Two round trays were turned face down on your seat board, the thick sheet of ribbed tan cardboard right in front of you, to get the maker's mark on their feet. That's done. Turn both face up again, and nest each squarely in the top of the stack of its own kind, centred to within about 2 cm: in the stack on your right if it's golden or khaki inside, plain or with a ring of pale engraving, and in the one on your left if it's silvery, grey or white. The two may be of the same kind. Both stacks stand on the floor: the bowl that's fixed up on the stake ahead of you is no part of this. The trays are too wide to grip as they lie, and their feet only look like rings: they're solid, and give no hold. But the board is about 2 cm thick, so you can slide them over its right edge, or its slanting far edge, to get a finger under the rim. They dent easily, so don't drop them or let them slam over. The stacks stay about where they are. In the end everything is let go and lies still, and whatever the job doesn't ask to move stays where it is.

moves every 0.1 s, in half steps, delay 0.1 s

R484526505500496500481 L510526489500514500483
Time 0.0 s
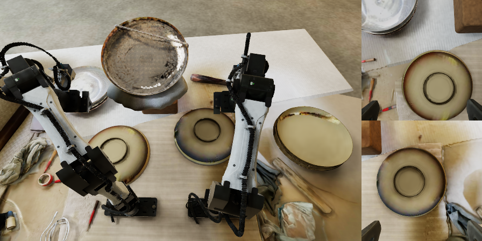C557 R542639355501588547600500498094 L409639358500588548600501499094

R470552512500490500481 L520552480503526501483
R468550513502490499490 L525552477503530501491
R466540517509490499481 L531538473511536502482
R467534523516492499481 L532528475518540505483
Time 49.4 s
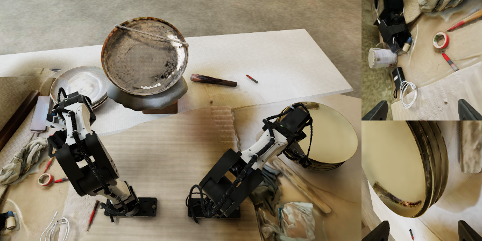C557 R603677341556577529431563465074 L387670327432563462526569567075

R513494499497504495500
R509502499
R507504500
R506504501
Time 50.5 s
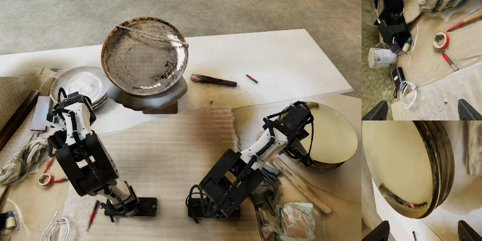C557 R605675341559576527432565466074 L387670327432563462526569567075

R504506502
R503506501
R501504502
R501502502
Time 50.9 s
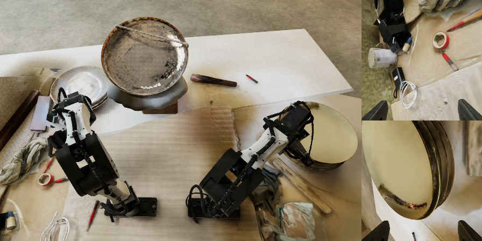C557 R605676341559576527432564465074 L387670327432563462526569567075

hold
hold
hold
R501502502
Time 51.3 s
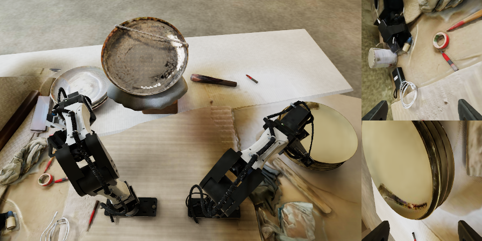C557 R605676341559576527432564465074 L387670327432563462526569567075

hold
hold
hold
hold
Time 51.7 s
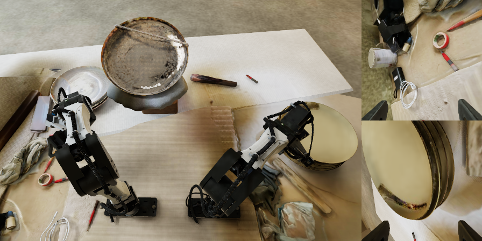C557 R605676341558577527432564465074 L387670327432563462526569567075

hold
hold
hold
hold
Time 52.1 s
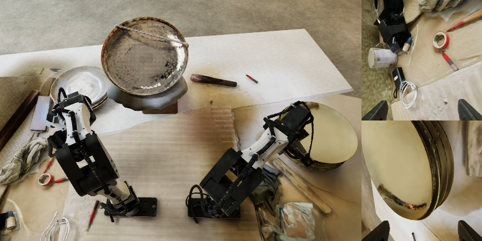C557 R605676341558577527432564465074 L387670327432563462526569567075

done
